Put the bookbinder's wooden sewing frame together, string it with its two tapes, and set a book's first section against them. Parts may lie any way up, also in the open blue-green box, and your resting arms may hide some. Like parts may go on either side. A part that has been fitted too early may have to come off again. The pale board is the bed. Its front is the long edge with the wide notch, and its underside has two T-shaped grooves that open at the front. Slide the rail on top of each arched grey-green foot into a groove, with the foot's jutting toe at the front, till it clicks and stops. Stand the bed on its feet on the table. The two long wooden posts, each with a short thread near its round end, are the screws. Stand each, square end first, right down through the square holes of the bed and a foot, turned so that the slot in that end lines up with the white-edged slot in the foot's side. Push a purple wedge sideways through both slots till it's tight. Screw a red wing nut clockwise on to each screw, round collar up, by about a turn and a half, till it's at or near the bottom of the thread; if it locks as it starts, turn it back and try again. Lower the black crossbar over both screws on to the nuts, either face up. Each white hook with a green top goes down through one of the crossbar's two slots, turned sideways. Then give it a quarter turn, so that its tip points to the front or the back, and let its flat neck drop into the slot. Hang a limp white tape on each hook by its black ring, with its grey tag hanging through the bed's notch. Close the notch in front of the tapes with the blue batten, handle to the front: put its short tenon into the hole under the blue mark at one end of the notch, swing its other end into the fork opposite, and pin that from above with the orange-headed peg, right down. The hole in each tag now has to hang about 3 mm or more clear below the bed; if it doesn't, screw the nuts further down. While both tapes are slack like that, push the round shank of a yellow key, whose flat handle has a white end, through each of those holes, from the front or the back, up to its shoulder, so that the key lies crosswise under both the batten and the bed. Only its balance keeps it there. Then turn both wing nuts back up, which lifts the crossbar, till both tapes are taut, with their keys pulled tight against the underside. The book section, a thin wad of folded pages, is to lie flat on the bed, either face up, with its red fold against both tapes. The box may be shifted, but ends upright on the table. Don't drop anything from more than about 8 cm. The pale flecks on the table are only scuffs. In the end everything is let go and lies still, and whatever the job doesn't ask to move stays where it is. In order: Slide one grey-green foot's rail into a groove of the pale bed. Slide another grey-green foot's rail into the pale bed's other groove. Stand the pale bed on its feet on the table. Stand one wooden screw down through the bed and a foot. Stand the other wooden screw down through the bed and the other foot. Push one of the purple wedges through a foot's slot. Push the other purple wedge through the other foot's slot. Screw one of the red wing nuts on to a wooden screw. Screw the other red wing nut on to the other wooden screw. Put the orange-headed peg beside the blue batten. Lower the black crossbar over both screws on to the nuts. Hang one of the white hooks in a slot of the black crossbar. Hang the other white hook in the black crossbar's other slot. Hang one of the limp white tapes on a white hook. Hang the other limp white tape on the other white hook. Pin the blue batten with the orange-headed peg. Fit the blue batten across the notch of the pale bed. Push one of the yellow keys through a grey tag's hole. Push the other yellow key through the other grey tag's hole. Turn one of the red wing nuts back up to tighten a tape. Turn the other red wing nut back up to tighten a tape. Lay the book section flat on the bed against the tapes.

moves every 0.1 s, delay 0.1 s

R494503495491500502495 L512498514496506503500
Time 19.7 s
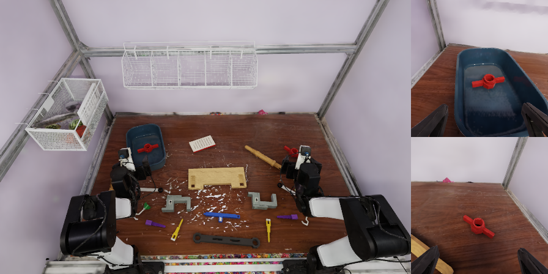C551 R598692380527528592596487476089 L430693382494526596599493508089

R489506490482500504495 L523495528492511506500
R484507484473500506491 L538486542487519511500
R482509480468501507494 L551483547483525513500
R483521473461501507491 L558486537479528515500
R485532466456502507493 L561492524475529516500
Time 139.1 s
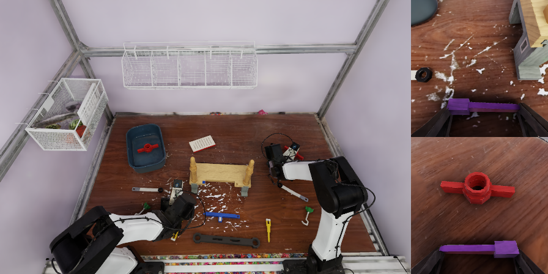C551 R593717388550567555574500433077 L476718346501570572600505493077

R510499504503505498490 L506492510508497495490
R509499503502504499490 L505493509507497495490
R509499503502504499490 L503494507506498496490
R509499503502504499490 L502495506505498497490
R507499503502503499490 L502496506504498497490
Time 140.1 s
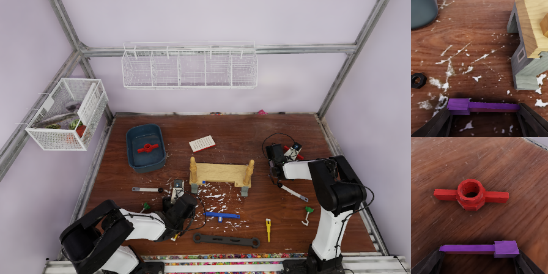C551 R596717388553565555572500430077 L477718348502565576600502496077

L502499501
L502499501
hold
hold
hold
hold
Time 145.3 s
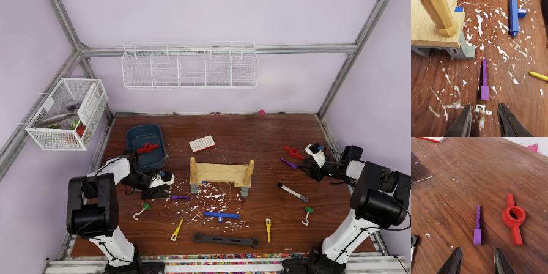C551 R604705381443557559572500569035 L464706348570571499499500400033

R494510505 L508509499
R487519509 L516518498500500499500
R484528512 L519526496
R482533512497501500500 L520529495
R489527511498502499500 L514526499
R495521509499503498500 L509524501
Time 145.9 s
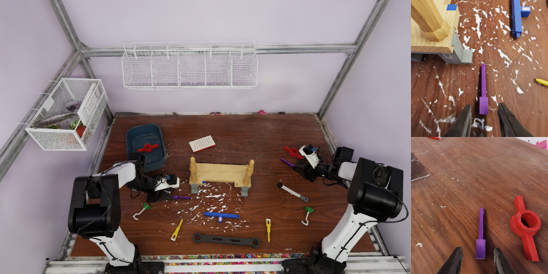C551 R599712384441556558571501571035 L470712347570571500499502400033

R499517507499504497500 L506522500
R499518505498503497500 L505521498
R499515502498503498500 L504518495
R499513501498503498500 L503514495
R500510500498502498500 L503511494
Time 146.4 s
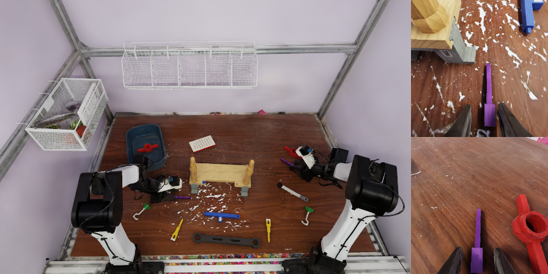C551 R599715386442555560572500570035 L471715349570571502500503400033

R500509500498502498500 L503510493
R499509499497502498500 L503510493497501500500
R499508499497502498500 L503510492497501500500
R499508499497502498500 L502509493497501500500
R499506499 L501506496
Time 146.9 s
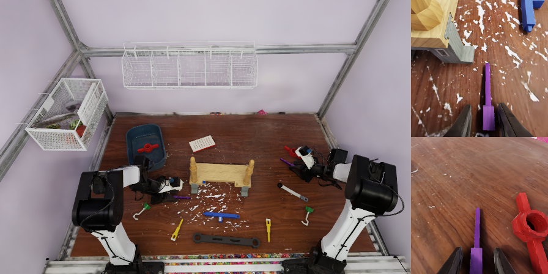C551 R599717386443557560572500569035 L471717347570571501499501400033

R500504499 L500502499
hold
hold
hold
R500501500500500500466 L500500499500500500466
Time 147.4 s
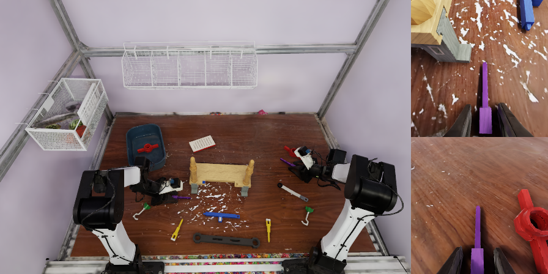C551 R599717386444557560573500568035 L471718347570571500499501400033

R500501499500500500466 L500500499500500500466
R500501499500500500487 L500500500500500500487
R500501499500500500490 L500500500500500500490
R500501499499500500490 L500500500500500500489
R500501499499500500490 L500500500500500500489
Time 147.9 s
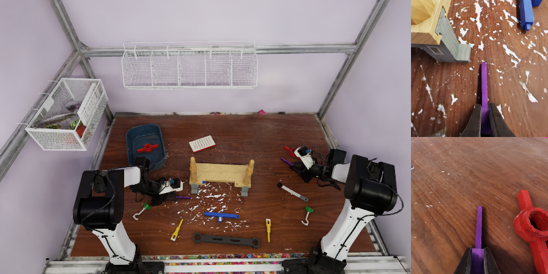C551 R599717386444557560573499568011 L471718347570571500499500400011

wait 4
R498486499500499500490 L498490500
R496473497500498500490 L497481500
R485468490500492500490 L493474499
R475465486501485500490 L490467501502500499490
R463465480505477500490 L483469500502502498490
R454468472506472502490 L478474496501503496490
R445474460506466506490 L480482501500504494490
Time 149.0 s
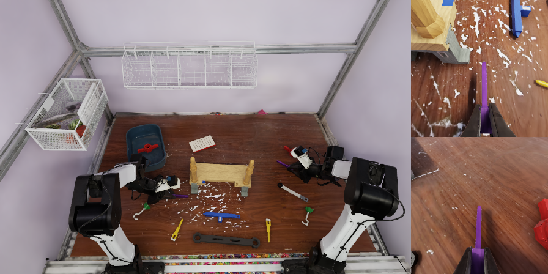C551 R590713379437562547562503579011 L467710346571570499499500400011

R440478453507462509490 L485487505500505492490
R443485453508464512490 L498498519500506492490
R448491455509467514490 L508506529500506492490
R458495463508474514490 L513508533501505493490
R465498467506479514490 L515508531501504494490
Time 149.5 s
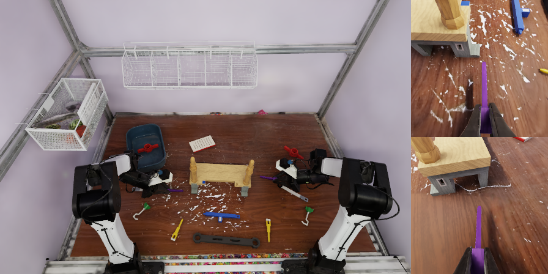C551 R570713362419556517523503597011 L465712354576565495494498400011

R471495476505486513490 L515504525502502495490
R475492485504491512490 L514502522502501496490
R482490492503495510490 L509499515502500497490
R489489498503498508490 L505498511
R494489502503500507490 L501497508
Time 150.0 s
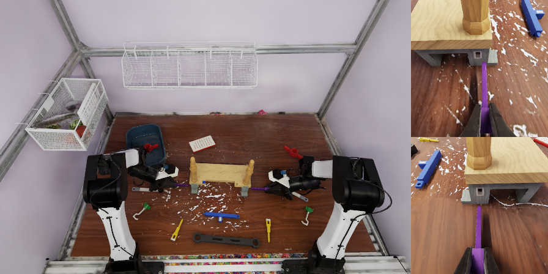C551 R562715355415551507509502600011 L470714360578562493491500400011

R495489502503500507490 L500497506
R495489503503500507490 L500497506
R495489502503500507490 L500497506
R496490502502500506490 L500498504
R497492502502500504490 L500499502
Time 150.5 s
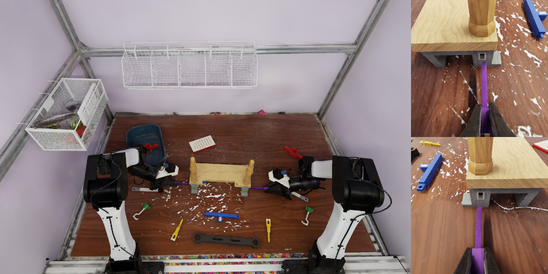C551 R561714355413548507509501600011 L470713361579561494492501400011

R498495501
R499497501
R500498501
hold
hold
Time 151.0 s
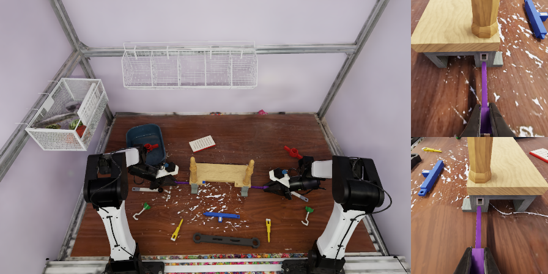C551 R561712356411546508509501600011 L470713361579561494492501400011

hold
R499500501 L501500499
R498500501500500500490 L502499499
R496500502 L503499498498499500490
R496500502500499501490 L504498498
R497499502 L503499498
R498499502 L503499498
R499500502 L502499499
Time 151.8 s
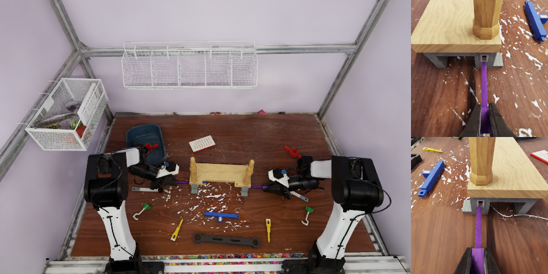C551 R560712356411545507508500600011 L471713361579561494493499400011

R499500502 L502499499
R499500502 L502499499
L501499499
hold
hold
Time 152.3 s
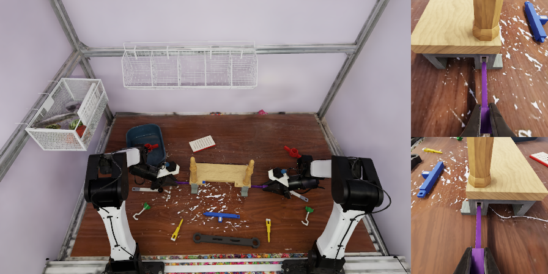C551 R560712356411545507508499600011 L471713361579561493493498400011

R500502499
hold
hold
hold
L500498500
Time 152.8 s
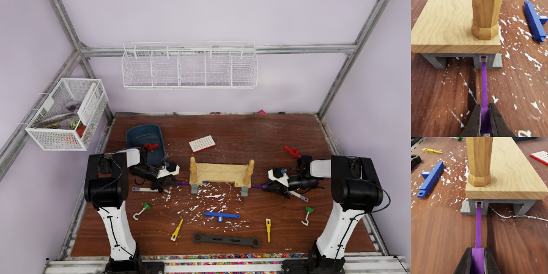C551 R559712356411545507508500600011 L471714361579561493493498400011

L500498500
L500498500
L500498501
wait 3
R498500500 L502499500
R497501500 L503499500
R496500500 L504499500
R496500501 L505500500
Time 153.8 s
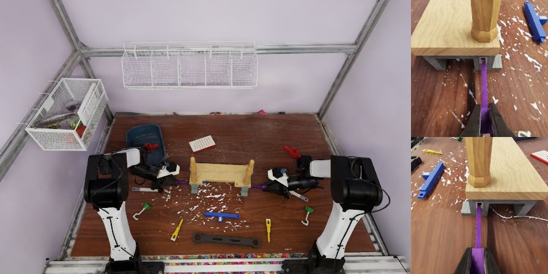C551 R559712356411545506508501600011 L472713361579561494492500400011

R496500501 L505500499
R495500501 L505500499
R497500501 L503500500
hold
hold
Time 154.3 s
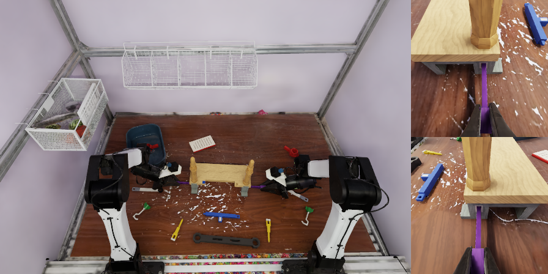C551 R557712356411545506508502600011 L473713361579561494492500400011

hold
hold
hold
hold
R500498500
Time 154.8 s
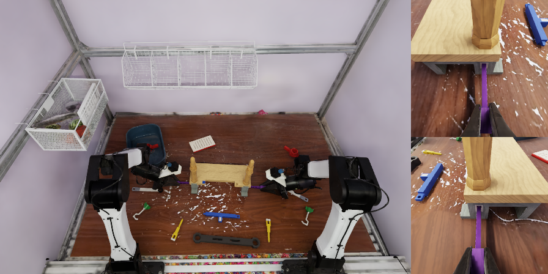C551 R557713356411545507508502600011 L473713361579561494493499400011

R500498500
R500498500
R500498500
hold
hold
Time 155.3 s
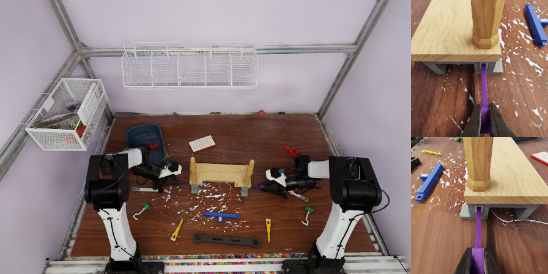C551 R557712356411544507508500600011 L473713361579561494493499400011

hold
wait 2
R496501500 L505500499
R492502500 L510500499
R488501501 L515499499
R486500502 L518497499
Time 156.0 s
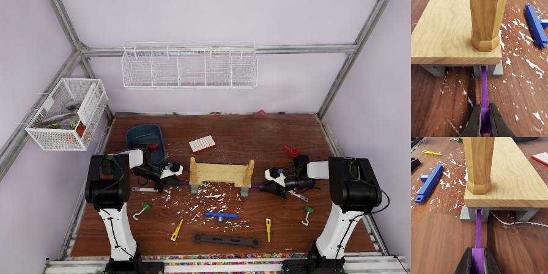C551 R555712356411544507508500600011 L476713360579560493493499400011

R485500503 L517498498
R484500503500500499490 L515498497
R488500504500498499490 L510499494500496500490
R493501504501497499490 L507500492500495501490
R496501504501496499490 L505500491500495501490
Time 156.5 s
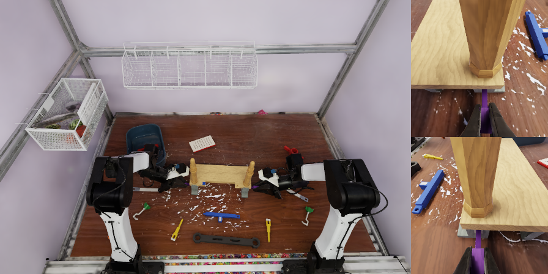C551 R549712356411544505505501600011 L481712358580560495494499400011

R496501503501495499490 L504500493500495501490
R493501502500496500490 L507500496500496500490
R490502501500497501490 L509499497500497499490
R489502500 L513499498501498498490
R488502499500497502490 L516499498501499497490
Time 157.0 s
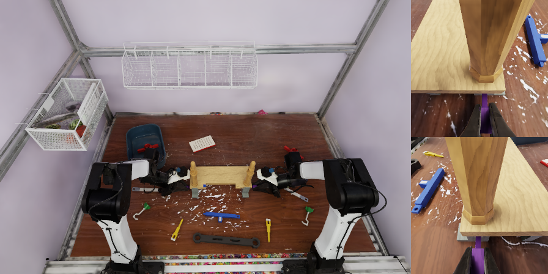C551 R549711356412546503504500600011 L482712355580560499500499400011

R488502499500497502490 L515499498501501497490
R491502499500497502490 L512499498500502498490
R493502500 L509499499499502499490
R495502500 L506500499500502500490
R498502500500498502490 L503500500500502501490
R498502501 L502500500
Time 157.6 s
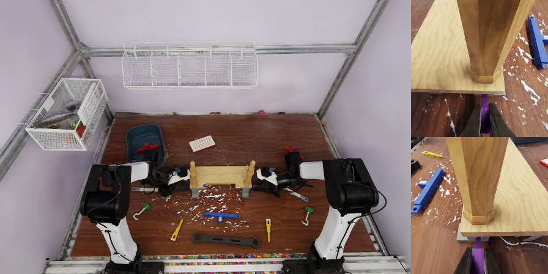C551 R549711357412547503504500600011 L482712355580560501502499400011

R498502500 L503500501
R498502500 L503500501
R498502500 L503500501
R498502500 L503500501
R498502500 L503500501
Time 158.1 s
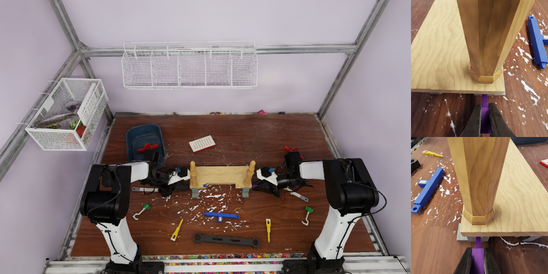C551 R549711357412547503503499600011 L482712355580560501502499400011

R498502500 L503500501
R498501500 L502500501
R498501500
hold
hold
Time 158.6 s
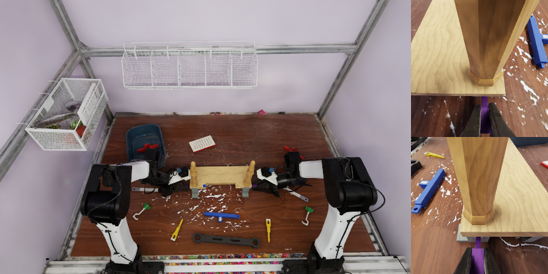C551 R549711357411545502502500600011 L483712355579561500501499400011

hold
hold
R499501500500500501514 L501500501500500500514
R499501500500500501514 L501500500500500500514
R499501500500500501512 L501500500499500500512
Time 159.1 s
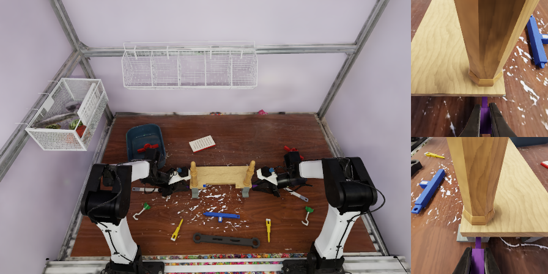C551 R548711356410545501502500600023 L484712354579561499499499400024

L498501501
R502501502 L496501502
R502501502 L496501502
R506498501 L493499502
R509496501500501498500 L490496500
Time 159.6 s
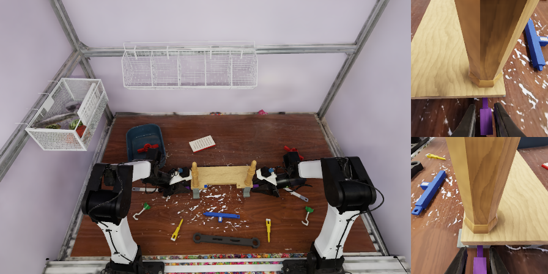C551 R548712356410544501501500600024 L484712354580560498499499400024

R511494500 L489494500
R513492500 L488493499
R513492500 L488492498
R513492499 L489490498
R513491499 L489489498
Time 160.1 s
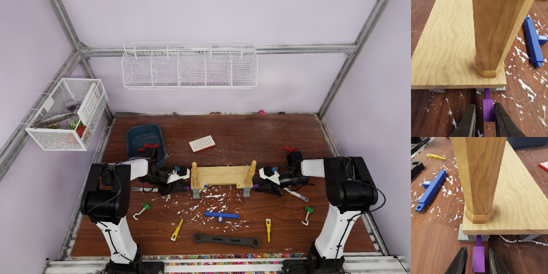C551 R551710357410544502502500600024 L481711355579561498499498400024

R514491499 L489488498
R516490502499502497500 L488485499501499501500
R518489504498502496500 L488482499501499502500
R525483519496507491506 L487468505499496504500
R532479533494510487506 L486456511497494506500
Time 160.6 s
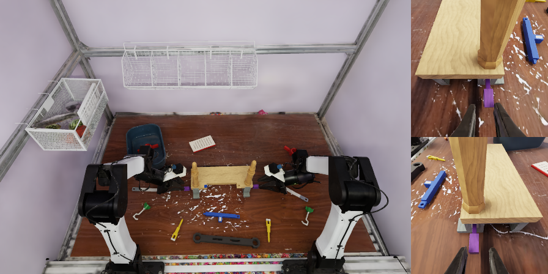C551 R556706360411545504505499600027 L478707356579561499501497400024

R537477537493513484507 L485449512495491509500
R538478534490515483505 L484449507492489511500
R545482530486520482509 L479457505486483514507
R552483533485524481507 L474462508482476517507
R562492538485528480510 L471476514480471520507
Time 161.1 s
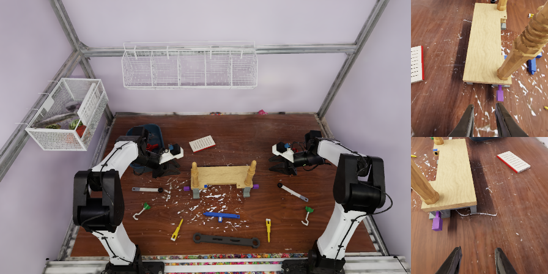C551 R571695378421559519523499597040 L474687365573568506514494401030

R568502542486531479507 L470487518480468521500
R568519539485531481509 L467498521481466521505
R566531535485531483506 L466506525482464521500
R563532532489529484507 L463511528484461519505
R562527531493528485500 L462510530487460519500
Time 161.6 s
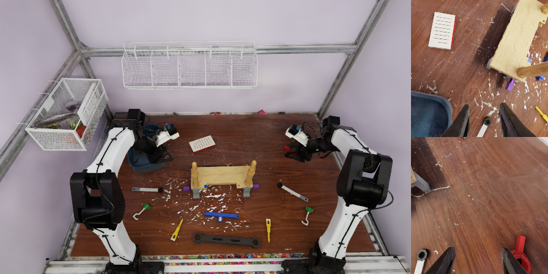C551 R593699394443575534555505583053 L466681376553583516552483416038

R553518527496524487500 L461505531490458517505
R545511523498520489500 L461501533494458516500
R531506516499513491500 L460498533496457515505
R521503510500509493500 L460497534499457514500
R515501506500506494500 L459495535502456512505
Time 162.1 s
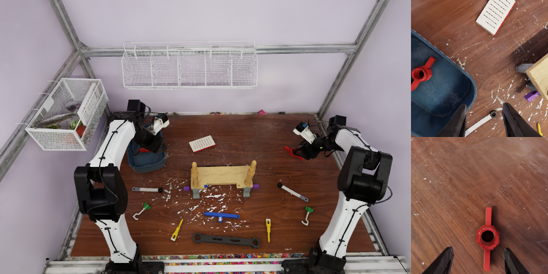C551 R605704400456580540570503572055 L455681388529592527586487451045

R513501505500505495500 L458495534504455511500
R512501503500504495500 L458500534507455510505
R512501503500504495500 L460505535509456509500
R511500503500503496500 L461520535510458508500
R508499502500502498500 L462533535510459508500
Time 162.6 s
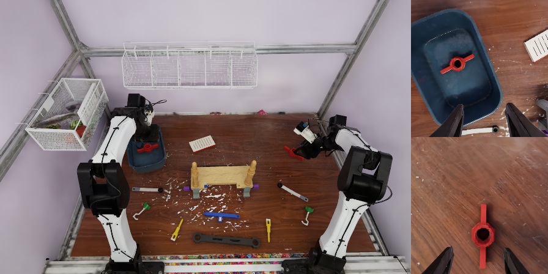C551 R607705400459582541572501569055 L445682400506592540600495496051

R505498502 L466543528509465507500
R502499501 L470545523509471506500
L475534517509477506500
R499501499 L478523515510482506500
L482509513509487506500
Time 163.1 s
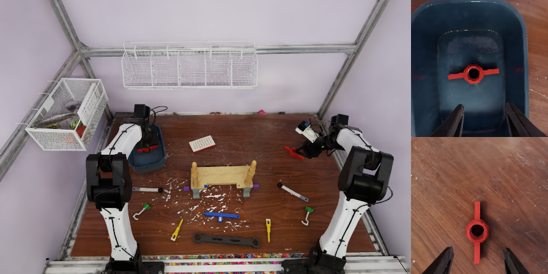C551 R609704401461582542573500568055 L439699405491590542596497526051

L485503510507491506500
L487500508505493505500
L488501504504494505500
L488502502503495505500
L488503501502495506500
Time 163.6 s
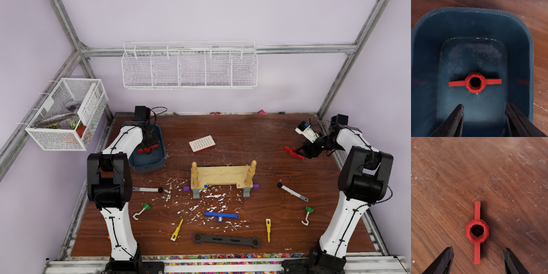C551 R609704401461582542573500568055 L438700408489588546595496531051

L490501501501496505500
L493499501501497504500
L495500501
L497501500
L499502499
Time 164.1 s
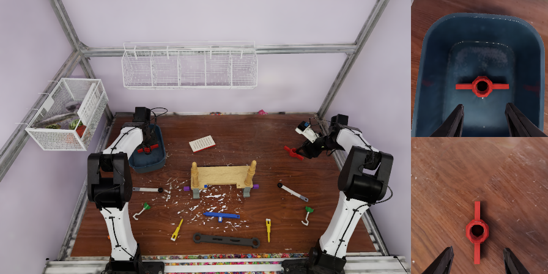C551 R609704401461582542573500568055 L435700408483586547594500534051

L501502499
L501502499
L501502499
L501502499
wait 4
R494510504 L497511503
R488520507500499500500 L493521507
R485528509 L493527510
R484532508 L494527511
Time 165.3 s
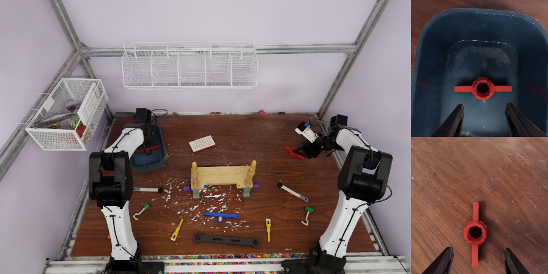C551 R608707403461582542573499569055 L435706409483588545594501534051

R486528505499500500500 L495518510502500499500
R490522503 L496510510
R494517502 L498506509503501499500
R495516501 L498506508
R495514499 L498505506
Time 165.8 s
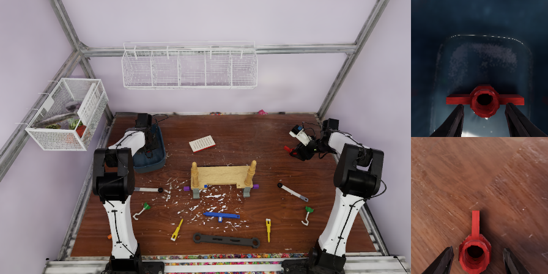C551 R606714405460581543572499569055 L434712411483588545594500535051

R494512497 L498502504
R494509497 L498500503
R494508497 L498498503
R494508496 L498498503
R494508496 L498498503
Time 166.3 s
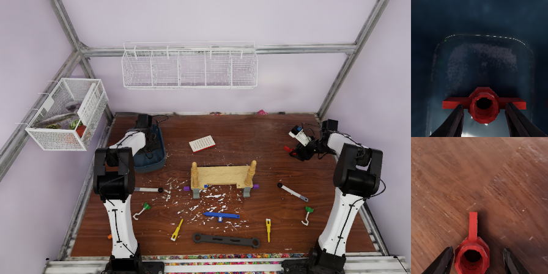C551 R605715405460581543572499569055 L434714411483588545594500535051

R496507496 L498498502
R499505498 L499499502
R501503499 L500499501
R502502499
R502501499
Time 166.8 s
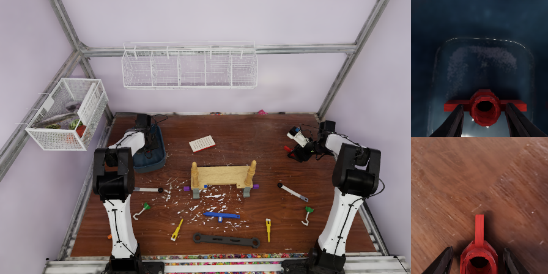C551 R604717404460582542572500569055 L433713412484587546594499534051

hold
hold
hold
R500499500501499500468 L500500500500500500466
R500499500501499500469 L500500500500500500466
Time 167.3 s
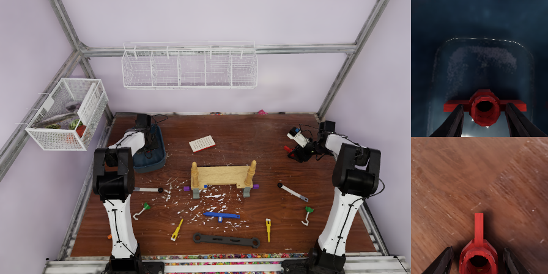C551 R604717404461582541573500569041 L433713412484587546594499534035

R500499500501499500483 L500499500500500500482
R500499500500500500488 L500499500500500500488
R500499500501500500487 L500499500500500500488
R500499500501500500487 L500500500500500500488
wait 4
R499484500 L500484499
R498470500 L499468499
R492450500500498500490 L502451499
R486431502501497500490 L504435501
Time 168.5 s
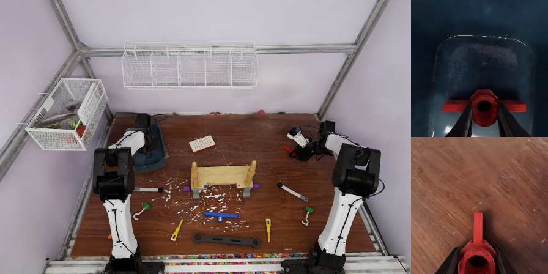C551 R604717403460583539573502569038 L433712411484589543594501534030

R480418501503495500490 L510422501503502500490
R475417496504494500490 L516417498503503500490
R466420486502492500490 L521422491502503500490
R458425479500490501490 L528429485500504500490
R451431475500488501490 L538434475499506500490
